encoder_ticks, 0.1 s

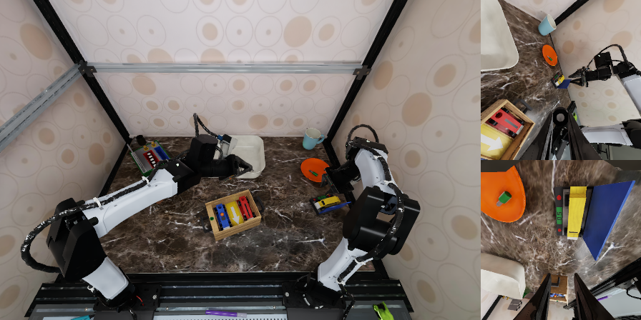R joints -20 105 92 -77 -12 52, 329 -398 144, 7 20 -98, -95 -27 -12, 34. L joints -40 100 82 -10 27 -49, 342 -88 265, 31 -86 -42, -31 -50 81, 21. Camera -58 -53 795, 64 -2 -77, -1 -100 1
1816,3244,3092,1173,1912,2636,34,1592,3187,2979,1933,2351,1491,21

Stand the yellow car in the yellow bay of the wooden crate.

1810,3272,3098,1199,2021,2642,34,1594,3211,3060,1776,2330,1615,10
